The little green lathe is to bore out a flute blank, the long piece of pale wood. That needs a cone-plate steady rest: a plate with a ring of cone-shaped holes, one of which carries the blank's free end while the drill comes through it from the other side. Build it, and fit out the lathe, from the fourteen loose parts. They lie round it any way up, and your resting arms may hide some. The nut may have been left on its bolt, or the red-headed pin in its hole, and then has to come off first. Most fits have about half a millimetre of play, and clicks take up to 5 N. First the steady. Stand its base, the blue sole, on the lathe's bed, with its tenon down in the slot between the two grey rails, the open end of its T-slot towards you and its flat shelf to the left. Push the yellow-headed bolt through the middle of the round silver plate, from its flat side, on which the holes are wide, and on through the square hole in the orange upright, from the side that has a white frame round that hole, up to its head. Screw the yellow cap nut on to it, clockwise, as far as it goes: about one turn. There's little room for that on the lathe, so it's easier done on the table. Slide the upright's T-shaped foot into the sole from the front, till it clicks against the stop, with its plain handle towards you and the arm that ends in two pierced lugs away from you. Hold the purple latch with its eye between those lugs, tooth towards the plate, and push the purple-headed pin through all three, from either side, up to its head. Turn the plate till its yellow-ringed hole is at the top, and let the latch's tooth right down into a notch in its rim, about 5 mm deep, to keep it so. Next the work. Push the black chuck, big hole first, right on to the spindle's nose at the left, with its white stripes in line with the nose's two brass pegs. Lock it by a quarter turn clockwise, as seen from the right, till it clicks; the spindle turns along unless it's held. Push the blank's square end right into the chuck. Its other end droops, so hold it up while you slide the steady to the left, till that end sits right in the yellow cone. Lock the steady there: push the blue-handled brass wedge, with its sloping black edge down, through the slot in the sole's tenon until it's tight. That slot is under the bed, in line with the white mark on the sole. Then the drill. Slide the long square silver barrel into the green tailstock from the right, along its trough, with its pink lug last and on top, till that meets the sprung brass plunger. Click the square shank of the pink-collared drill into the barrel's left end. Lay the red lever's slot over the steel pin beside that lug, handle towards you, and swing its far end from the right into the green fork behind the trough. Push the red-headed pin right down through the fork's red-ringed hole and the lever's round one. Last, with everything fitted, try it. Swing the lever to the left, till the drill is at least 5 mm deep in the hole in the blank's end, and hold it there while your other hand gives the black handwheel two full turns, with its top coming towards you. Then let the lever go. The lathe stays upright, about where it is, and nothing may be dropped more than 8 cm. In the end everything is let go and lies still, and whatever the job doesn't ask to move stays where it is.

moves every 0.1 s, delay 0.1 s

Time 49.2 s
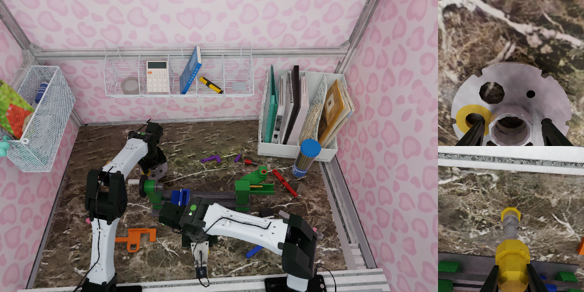C555 R486714304500600500401500490028 L430743390488598515581501558058

L500500498500500500460
L500501498500500500460
L500501498
L500500498
L500501497
L500501497
L500501497
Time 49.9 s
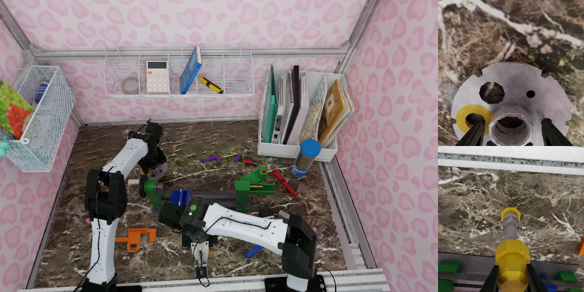C555 R486714304500600500401500490028 L430743390488598515582501558058

hold
hold
hold
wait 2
L500501498499500500514
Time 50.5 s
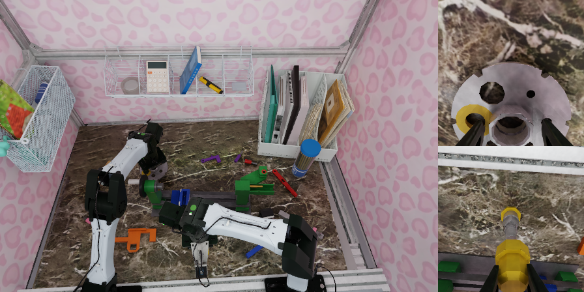C555 R486714304500600500401500490028 L430743390488598515582501558058

hold
hold
L501500499500500500490
L501500500500500500490
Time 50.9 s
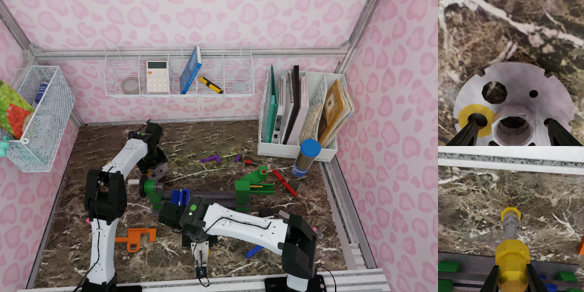C555 R486714304500600501401500490028 L430744390488598515581501558068

L500500499499500500494
L498500498
L499500498
L499499498
L498498498
L497497497
L498497497
L498497497
L498497497499500500460
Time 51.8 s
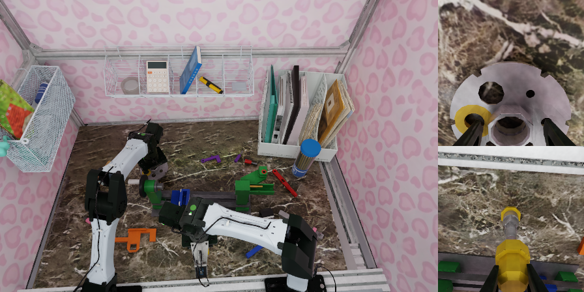C555 R486714304500600501401500490028 L431744390489598516582500558061

L498497497499500500460
L498498497499500500460
L499498497499500500460
L498498497499500500460
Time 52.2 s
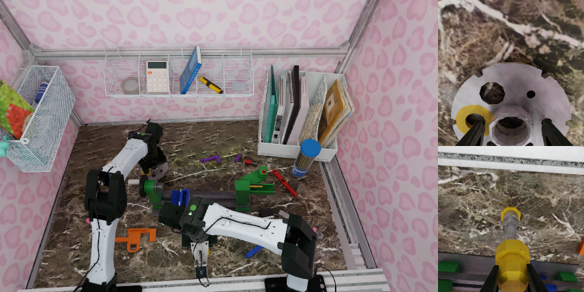C555 R486714305500600501401500490028 L430743390489598516582500558058

L498498497
L499498497
L499498497
L499498498
L499498499
hold
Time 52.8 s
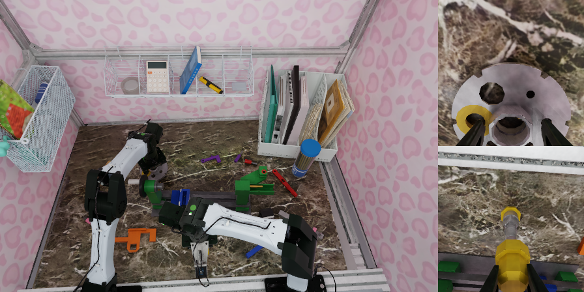C555 R486714305500600501401500490028 L430743389488598515582501558057

hold
hold
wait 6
L500499501500500500514
L501499501500500500505
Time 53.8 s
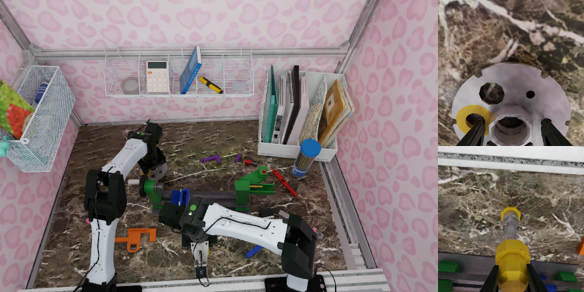C555 R486714305500600501401500490028 L430743389489598514582501558057

hold
L502498504
L502498504
L502498504
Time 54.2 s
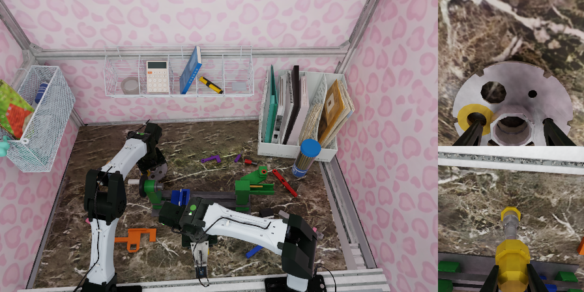C555 R486714305500600501401500490028 L430743388489599513581502558062

L502498504
L502497504
L502496504
L502497505
L502498506
L502498507503500500500
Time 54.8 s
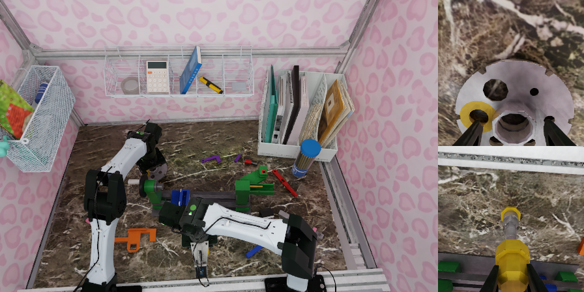C555 R486714305500600501401500490028 L429743387489599512581503558062

L502498508504500500500
L501499507503500500500
L501499506
L500499505
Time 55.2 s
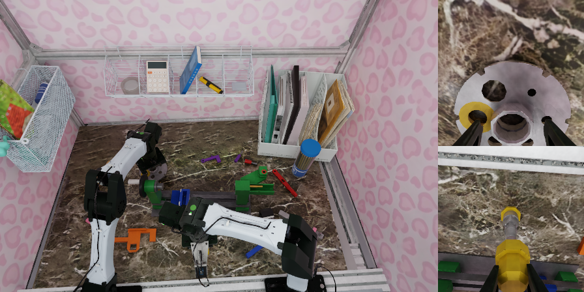C555 R486714305500600501401500490028 L430742388489599513581502558061

L500500503
L499501502
hold
L499502499
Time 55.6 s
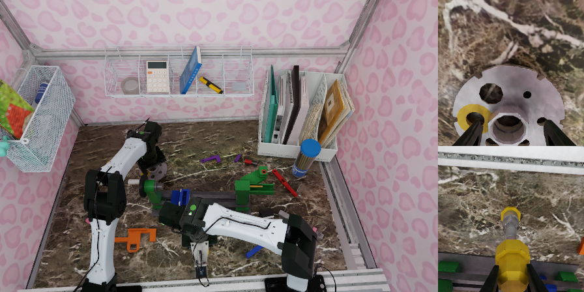C555 R486714305500600501401500490028 L430742389489598515581501558061

L500502499
L500502499
L500502499
L500502499
L500502499
L500502499
L500502499
L500502498500500500495
L500502498500501500495
L500502496
L499502494
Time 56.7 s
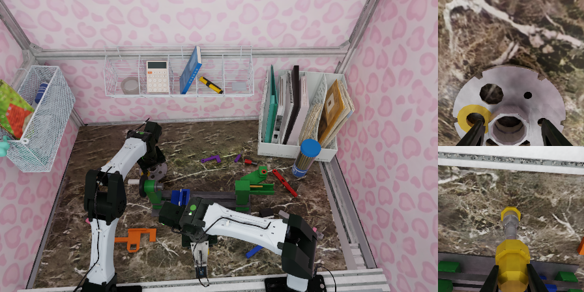C555 R486714305500600501401500490028 L429742389488598514581501558057

L500500494
L500498495
L500498495
L500498496
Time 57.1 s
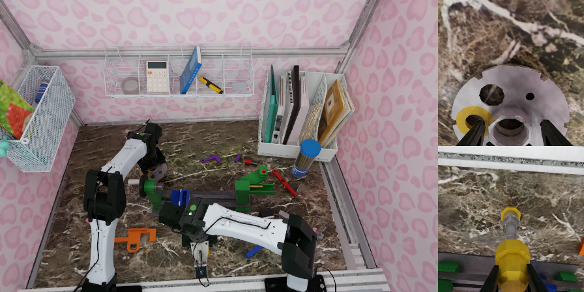C555 R486714305500600501401500490028 L429743389488598515581501558057

L500498495
L500498495
L500498495
L500498495
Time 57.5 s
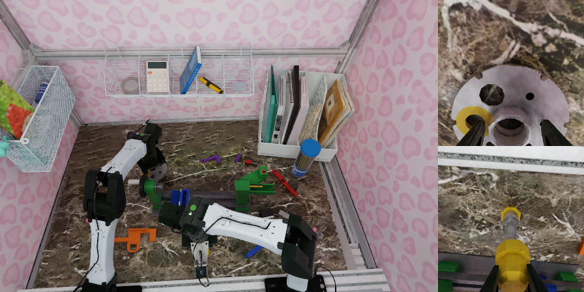C555 R486714305500600501401500490028 L429743389488598516581500558057

L500498496
L500498496
L500498496
L500498496
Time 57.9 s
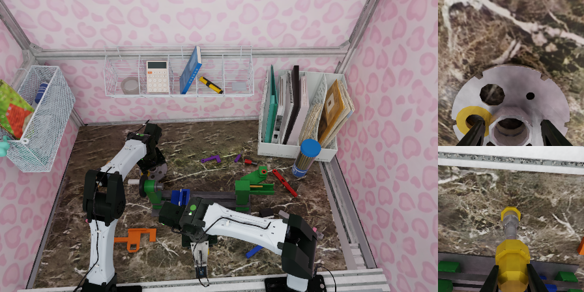C555 R486714305500600501401500490028 L429743389488598516581500558057

L500498496
L500498498
L500498499
L500498499
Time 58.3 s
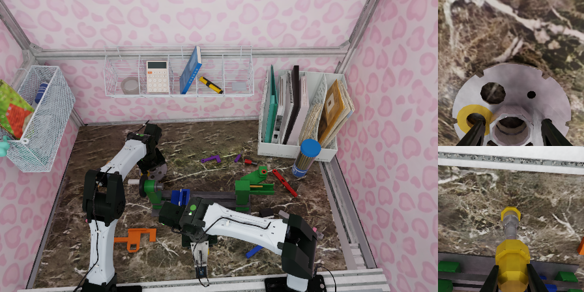C555 R486714305500600501401500490028 L429743388488598515582501558057

L501498500
L501498501
L501498501
L501498502
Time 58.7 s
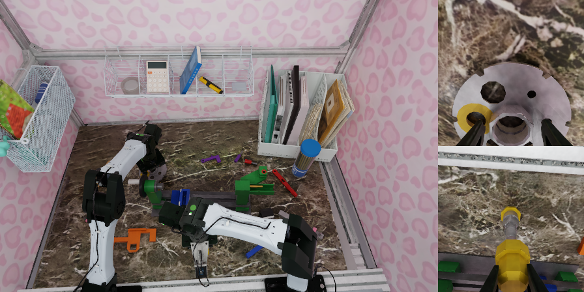C555 R486714305500600501401500490028 L429743387488598514582502558057

L501498502
L501498502
L501498502
L501498502
L501497502
L501497502
L501497502
L501497502
L500497503
L500497503
L500497503
L500498504
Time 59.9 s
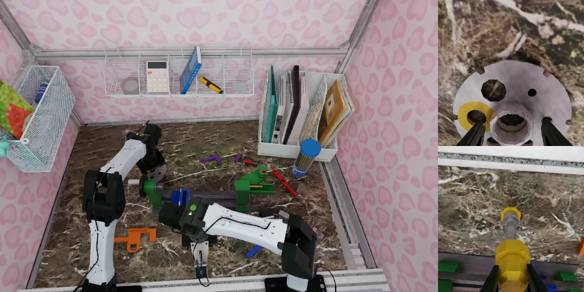C555 R486714305500600501401500490028 L429743387488598513582502558057

L501498504
L500498504
L500499503
L500499503
L500499503
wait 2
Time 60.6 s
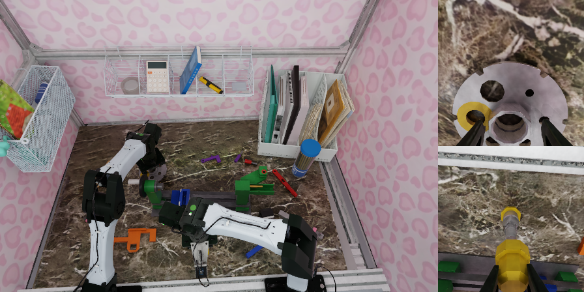C555 R486714305500600501401500490028 L429742387489598514582501558057

hold
hold
L500501500500500501460
L500501500500500501460
L500501500500500500462
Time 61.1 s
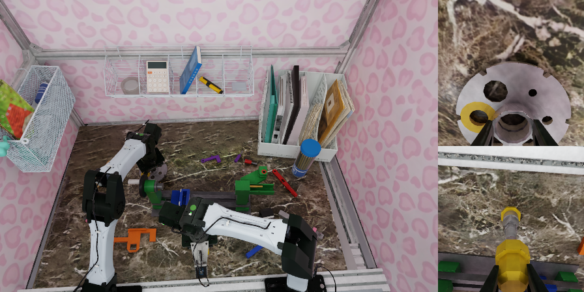C555 R486714305500600501401500490028 L429742387488598514582501558039

L500501500500500500462
L500501500500500500462
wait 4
R507492506499508500490
R513484512498515500490
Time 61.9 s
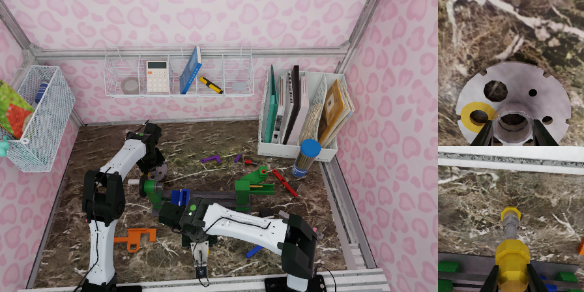C555 R486714305500600501401500490028 L429742387488598514582501558039

R519481515497522500490
R520479513497525501490
R519480507497526502490 L500492499
R518480504497526503490 L500483499
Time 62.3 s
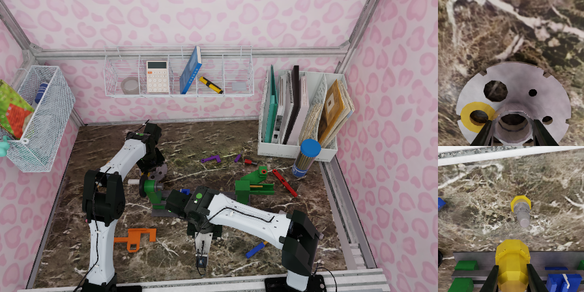C555 R491712311503600499400503509028 L429742387488598514582501558039

R517481502497527504490 L500475499
R517483501496528503490 L500467501
R517486498495528503490 L508467500499508499490
R517488497495528503490 L516469498497515497490
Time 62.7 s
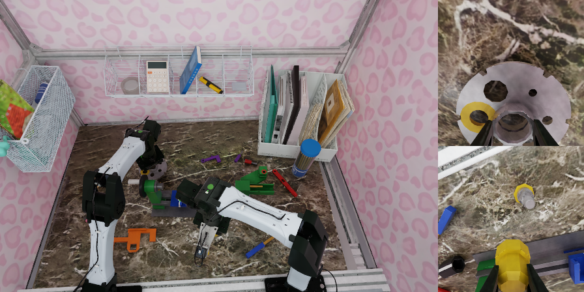C555 R496709314500600496406501534028 L430737388489598515582501557039

R516489496495528503490 L524476496495522496490
R514488495496528504490 L528485493494526495490
R512488495496529504490 L529495490492527495490
R511489495496529504490 L527503488491528495490
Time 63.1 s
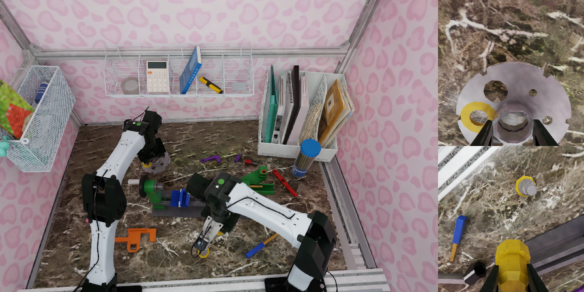C555 R502707315498600493418502557028 L436726390495598518591497541039

R510490496496529505490 L526505488492528496490
R510491496496529505490 L526505488493529496490
R509491496496528505490 L527502487494529496490
R506490498497528506490 L528500488495529496490
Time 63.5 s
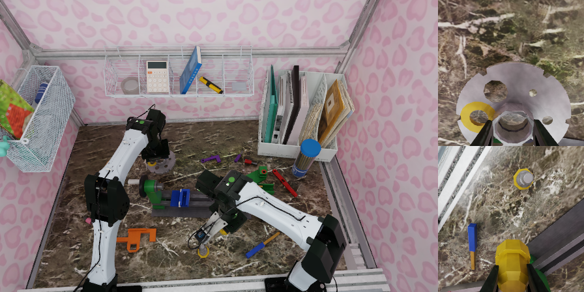C555 R507707315495599491436504577028 L442724388502599515599496516039

R505491499497528506490 L528499487496529496490
R505492500497529506490 L527499485496530496490
R504493502497529506490 L526499483496530496490
R504493503497529507490 L526496482497530496490
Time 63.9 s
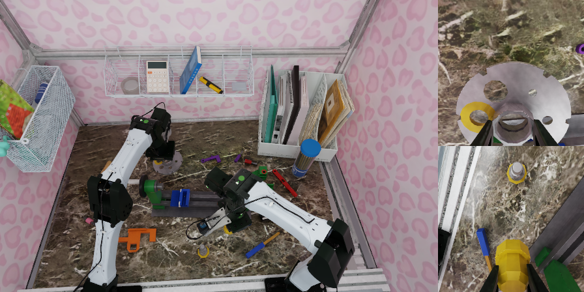C555 R511706315491599490458506591028 L450721385508599513599493488039

R504494504498529507490 L526493482498529496490
R503494505498528507490 L526489480499529496490
R503494507498528507490 L526484479500529496490
R503495509498528507490 L526480477501529495490
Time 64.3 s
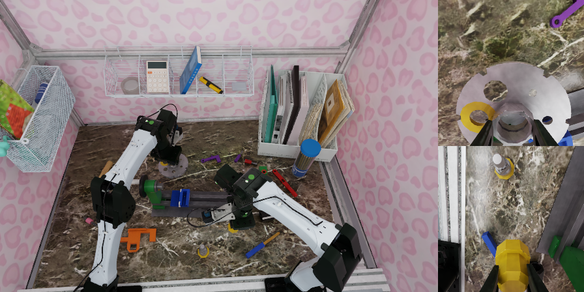C555 R515706316487599490484508598028 L456720381512599508592492462039

R505496510498528507490 L525475476502529495490
R505496511499528507490 L524471474503529494490
R506496512499528507490 L523469471503529494490
R506496513499528507490 L522470469503529495490
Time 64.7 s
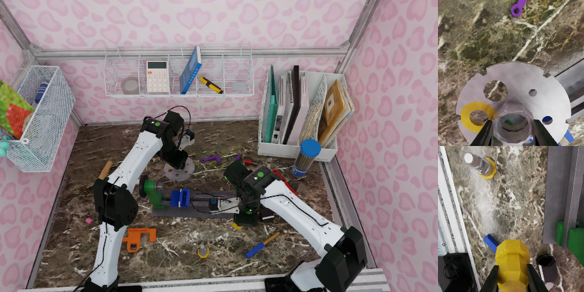C555 R519708319483598491510511599028 L463717376515599506578492438039

R507497514499528506490 L521474465502529496490
R508497515500527506490 L520479463501529497490
R509497515500527506490 L519482461501529497490
R510497516500527507490 L518481461501529497490
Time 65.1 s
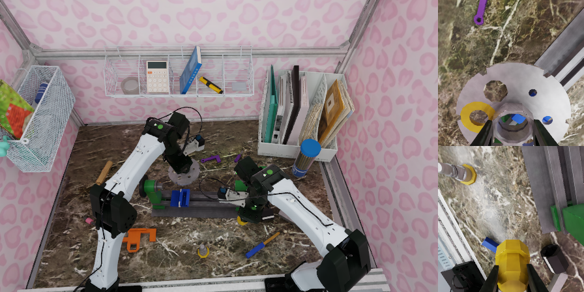C555 R523709323480598493536514592028 L469710367517598506558495419039

R511496515500527507490 L517481459501529497490
R511496514500527507490 L518481459501529496490
R509495512500527507490 L516484457501528497490
R509494511500526507490 L516486456501528497490
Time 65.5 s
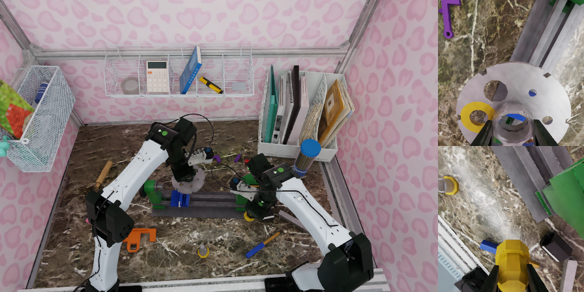C555 R529711326477597495559518578028 L474706357517598504533498406039

R503493508501519506490 L515488454501528497490
R498492506502512505490 L514490454501528497490
R494492504503506504490 L513492453501528497490
R494492504503503504490 L512495453501528498490
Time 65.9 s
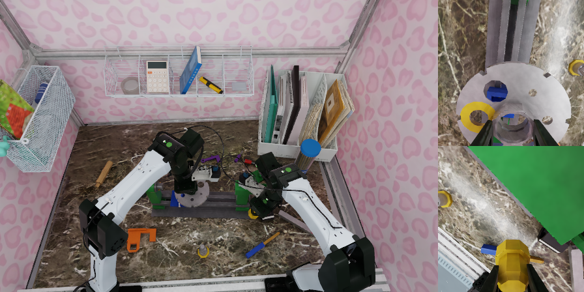C555 R533711327475597497572520566028 L479703343517599500506499400039

R494492504504502504490 L512498453501527498490
R494492504504502504490 L511501453501527498490
R495493503503501504490 L507501467501519498490
R496495502502500503490 L506504468500518498490
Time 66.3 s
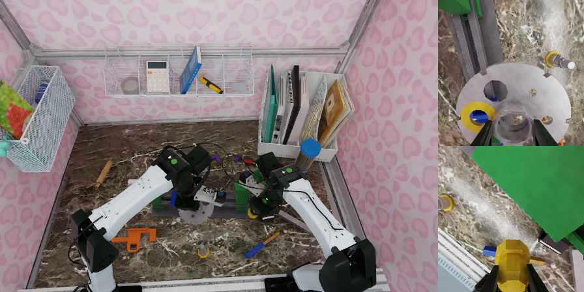C555 R532710328473596499573521565028 L483703329516599497478501402039

R497498502 L507506466500519498490
R499499502 L505507469500517498490
L506509465499518498490
L506510467499516498490
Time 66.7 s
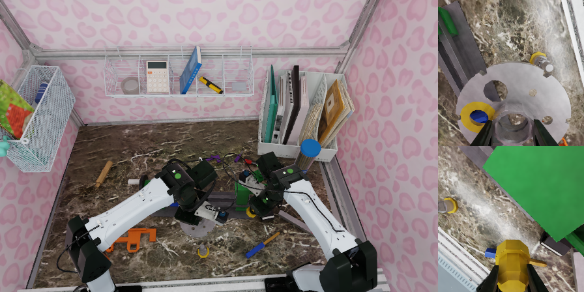C555 R531709328471596500573522565028 L484706319515599495461502408039

L506511468498515498490
L506508475498512498490
L505509480498510498490
L504509484498507498490
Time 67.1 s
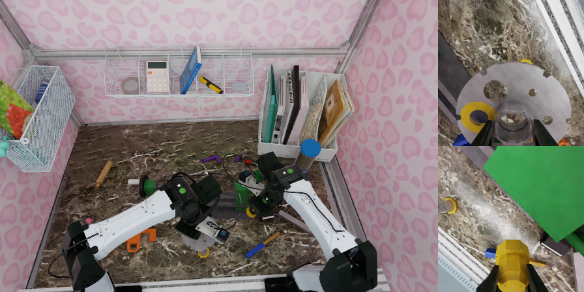C555 R531709328471596500573522565028 L486709311514599494448502415039

L503509484497506498490
L503507485497506498490
L503505487497505498490
L502504487497505498490
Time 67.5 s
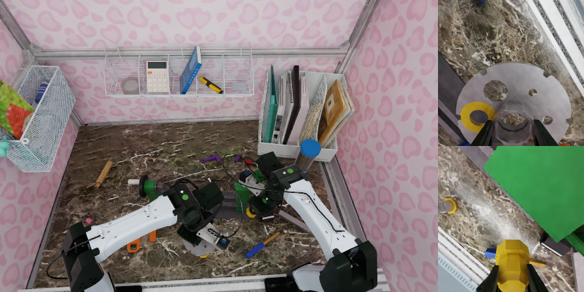C555 R531709328471596500573522565028 L487713308514599493443502418039

L502504486497505498490
L502505486496504498490
L502504487496504498490
L501502489496503498490
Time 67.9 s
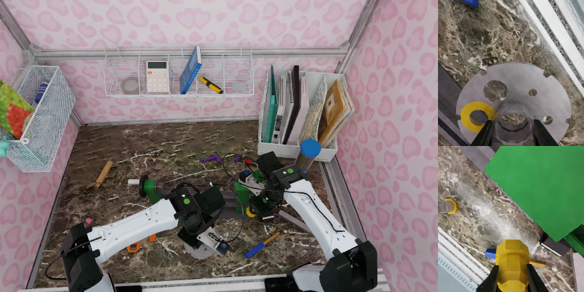C555 R531709328471596501573522565028 L488715306514599493440502420039

L501500491496502498490
L501499491496501498490
L500498491496501498490
L500498491496501498490
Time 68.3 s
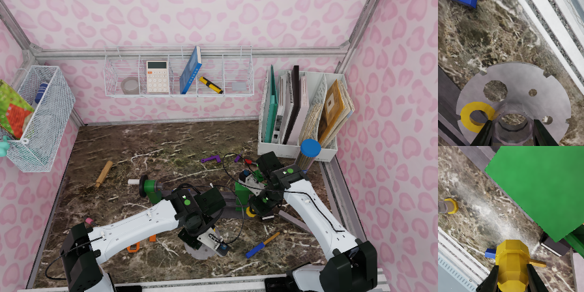C555 R531709328471596501573522565028 L488715306514599493439503421039

L500498491496501499490
L501499493497501499490
L500500495
L499501497
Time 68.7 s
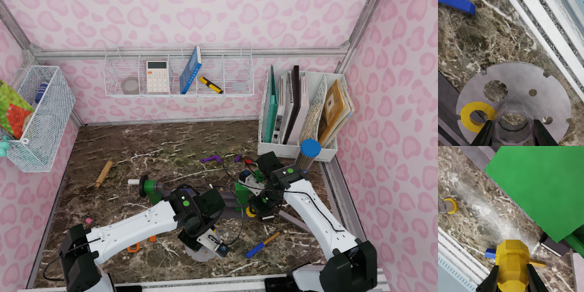C555 R531709328471596500573522565028 L488715304516598490439502421039

L498501499
hold
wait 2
L498503500
L498507499
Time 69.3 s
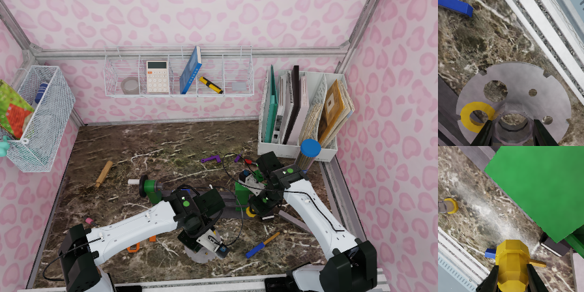C555 R531709328471596500573522565028 L488715303516598489438501421039

L499509499
L501510500
L504509501
L504509501
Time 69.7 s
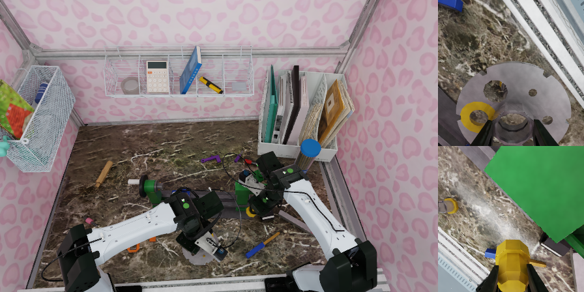C555 R531709328471596500573522565028 L486718302514598488438499421039

L505512502
L505516503
L506519503
L506520504
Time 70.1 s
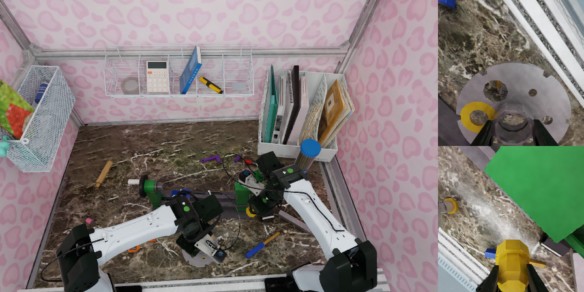C555 R531709328471596500573522565028 L486722302514598488438499421039

L507521504
L506522504
L507517504
L505515504
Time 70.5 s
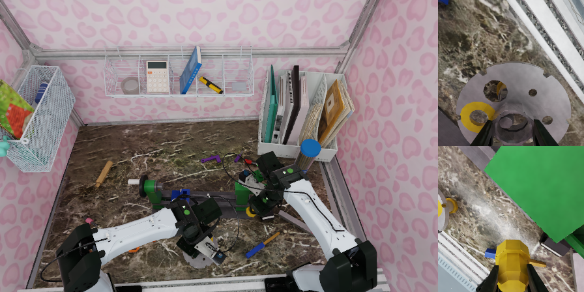C555 R531709328471596500573522565028 L486727302515598489438501421039

L504513503
L504512503
L504513503
L503513503
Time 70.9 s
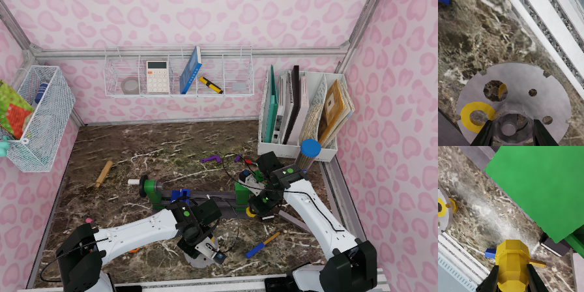C555 R531709328471596500573522565028 L486728302517598489438502421039

L503513503
L503513502
L503513502
L502515502
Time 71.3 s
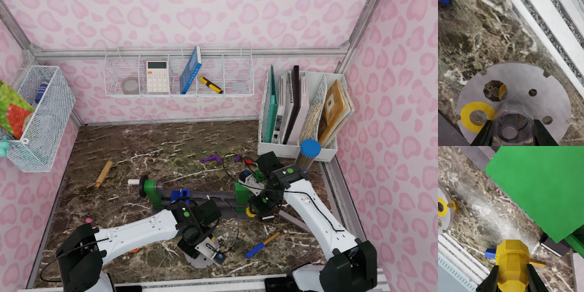C555 R531709328471596500573522565028 L487729302517598490438503421039

L502516502
L502517502
L503516503
L503516503
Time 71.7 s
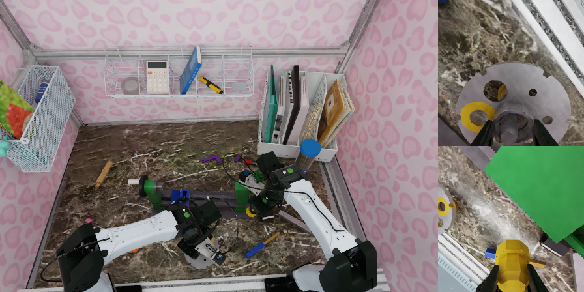C555 R531709328471596500573522565028 L487730302517598490438502421039

L503516503
L502517502
L502517502
L502517502
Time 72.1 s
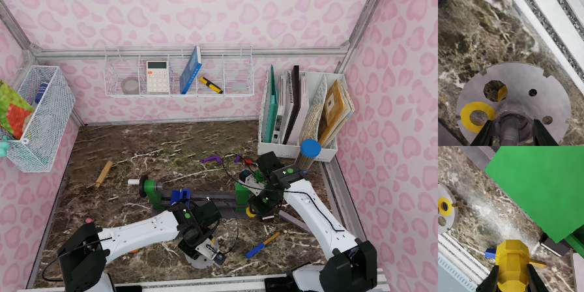C555 R531709328471596500573522565028 L487732302517598490438503421039

L502517502
L502515502
L502513502
L502512502
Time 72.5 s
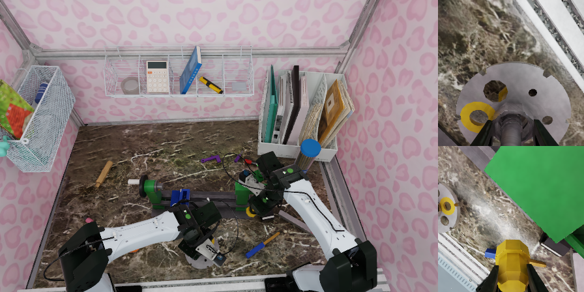C555 R531709328471596500573522565028 L487733302517598490438503421039

L502511502
L502512502
L501510502
L501505502
